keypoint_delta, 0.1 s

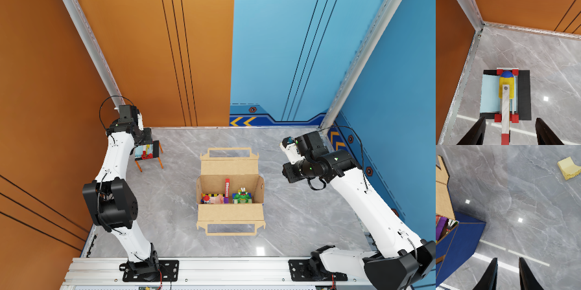R 253 639 414, -16 87 47, 94 -1 34, 26. L -340 656 602, -13 80 59, 98 3 18, 55. Camera 875, -1 76 65, 100 1 0

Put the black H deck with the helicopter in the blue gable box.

R500500500496500499505500502 L493507512511500497502504499
